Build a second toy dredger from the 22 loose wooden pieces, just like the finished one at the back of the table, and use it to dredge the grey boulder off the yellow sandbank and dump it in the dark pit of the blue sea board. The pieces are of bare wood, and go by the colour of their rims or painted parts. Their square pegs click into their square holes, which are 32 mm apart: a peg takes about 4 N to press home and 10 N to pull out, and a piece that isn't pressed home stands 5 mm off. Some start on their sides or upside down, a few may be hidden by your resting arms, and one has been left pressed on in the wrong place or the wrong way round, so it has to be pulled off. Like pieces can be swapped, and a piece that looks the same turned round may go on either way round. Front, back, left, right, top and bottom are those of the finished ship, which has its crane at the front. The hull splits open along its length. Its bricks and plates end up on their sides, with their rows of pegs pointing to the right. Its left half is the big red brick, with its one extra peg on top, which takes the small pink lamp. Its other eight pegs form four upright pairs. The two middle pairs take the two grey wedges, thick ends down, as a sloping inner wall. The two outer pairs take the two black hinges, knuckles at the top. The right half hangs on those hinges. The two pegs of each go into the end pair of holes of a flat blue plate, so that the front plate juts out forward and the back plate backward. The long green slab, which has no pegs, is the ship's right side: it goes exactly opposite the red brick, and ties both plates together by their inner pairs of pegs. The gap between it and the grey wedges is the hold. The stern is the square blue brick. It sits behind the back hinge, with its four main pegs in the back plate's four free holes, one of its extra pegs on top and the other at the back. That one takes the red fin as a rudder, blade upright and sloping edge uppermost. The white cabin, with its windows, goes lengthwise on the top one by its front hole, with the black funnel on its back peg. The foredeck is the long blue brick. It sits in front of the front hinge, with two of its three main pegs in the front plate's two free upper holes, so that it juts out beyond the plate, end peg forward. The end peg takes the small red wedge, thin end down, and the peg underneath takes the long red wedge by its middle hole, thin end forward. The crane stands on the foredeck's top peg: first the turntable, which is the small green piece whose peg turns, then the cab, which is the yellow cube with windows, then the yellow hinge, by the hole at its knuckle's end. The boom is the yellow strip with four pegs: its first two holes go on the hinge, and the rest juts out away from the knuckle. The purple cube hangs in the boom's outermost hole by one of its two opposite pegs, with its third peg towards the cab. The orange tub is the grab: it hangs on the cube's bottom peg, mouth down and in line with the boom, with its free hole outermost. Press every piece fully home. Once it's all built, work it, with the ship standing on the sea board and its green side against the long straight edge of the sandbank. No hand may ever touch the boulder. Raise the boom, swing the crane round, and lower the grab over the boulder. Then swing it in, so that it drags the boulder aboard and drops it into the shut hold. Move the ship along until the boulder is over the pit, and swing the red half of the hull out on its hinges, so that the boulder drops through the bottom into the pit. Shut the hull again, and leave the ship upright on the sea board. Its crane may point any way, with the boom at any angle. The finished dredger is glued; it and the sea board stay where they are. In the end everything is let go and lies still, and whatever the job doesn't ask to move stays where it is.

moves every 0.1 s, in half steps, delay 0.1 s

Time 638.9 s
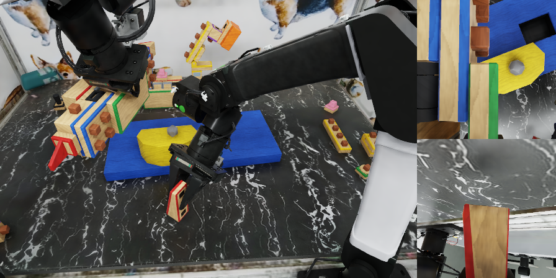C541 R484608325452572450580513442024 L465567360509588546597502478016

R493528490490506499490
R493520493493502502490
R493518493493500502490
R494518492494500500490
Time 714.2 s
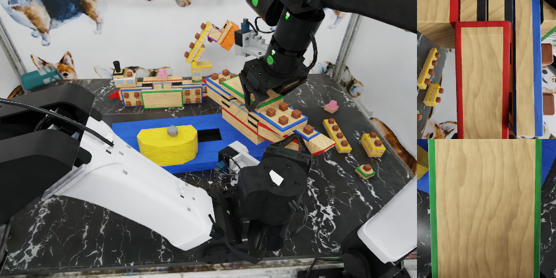C541 R526578366487596526585497553064 L539583343543501590494400504032

R493500493 L496554496493502521490
R493498493 L496554496493502521490
R497498497499500501490 L497546497495502517490
R503498500500500500490 L497538497496502516490
L497530497496502513490
L497526497496502513490
L499518499497500511490
L499514499497500509490
L499510499499500507490
L499504499
L499498499500500503490
L499494499
L499494499
R500496503 L499496499
R500496503 L499496499
R500496503 L499496499
R500496503 L499496499
R500496503 L499496499
R500496503 L499496499
R500496503 L499496499
R500496503 L499496499
hold
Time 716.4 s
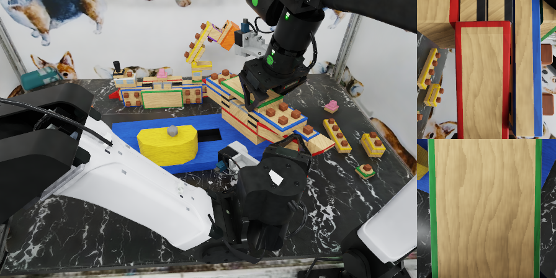C541 R526577366486595526585498553064 L539583342543501590495400504032

hold
hold
hold
L500500500500500500532
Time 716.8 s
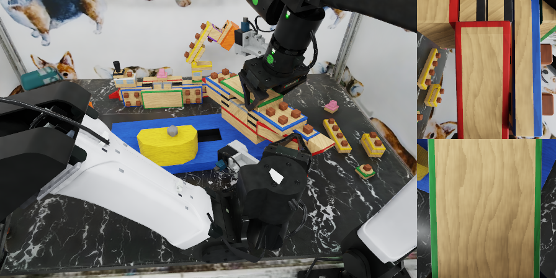C541 R526577366486595526585498553064 L539582342543502590495400504032

L500500500500500500532
L500500500500500500528
R505498515510500496490
R505498518510500496490
